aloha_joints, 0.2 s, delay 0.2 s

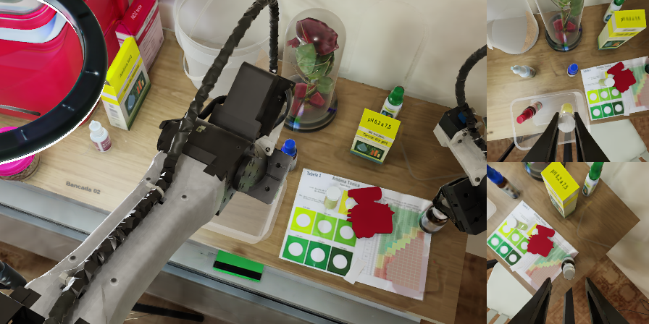R joints 17 73 50 -42 0 0, 281 -225 111, 40 12 -91, 29 -96 0, 48. L joints -38 107 85 -41 0 0, 363 31 125, 37 -28 -89, -61 -79 0, 22. Camera 40 107 777, 45 -8 -89, -17 -99 0
[-0.658, 1.866, 1.490, -0.717, -0.001, 0.000, 0.24, 0.294, 1.274, 0.865, -0.726, -0.003, 0.002, 0.51]

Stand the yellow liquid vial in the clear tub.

[-0.656, 1.956, 1.321, -0.489, 0.005, -0.001, 0.12, 0.294, 1.274, 0.865, -0.726, -0.003, 0.002, 0.51]
